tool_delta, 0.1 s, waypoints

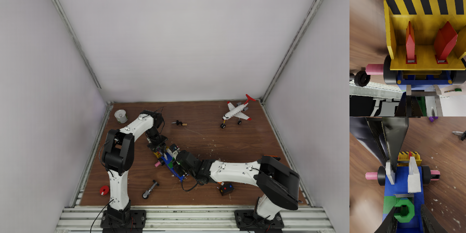R -20 799 359, -46 69 56, 76 -2 65, 36. L -92 803 399, 31 87 -38, 75 2 66, 6. Camera 879, -3 77 64, 100 4 0

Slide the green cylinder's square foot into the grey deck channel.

R514495498503504502501 L502502500498501501494
